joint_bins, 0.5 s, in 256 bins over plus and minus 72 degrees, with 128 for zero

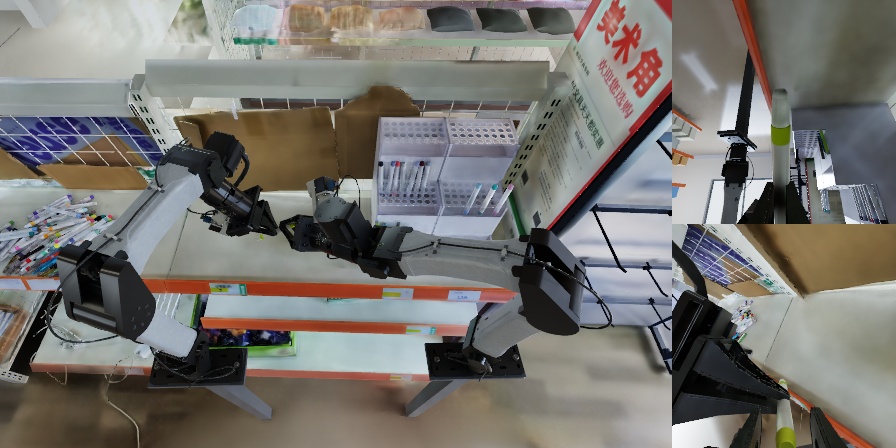R joints 63 85 58 3 9 51, 231 90 228, 54 73 -42, 36 -65 -67, 33. L joints -19 86 78 -74 34 -103, 237 131 207, -6 -57 -82, 99 -13 2, 9. Camera -195 -2 888, 54 0 -84, -2 -100 -1

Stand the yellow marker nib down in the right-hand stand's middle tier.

128 128 129 127 128 128 0 128 128 128 128 128 128 0
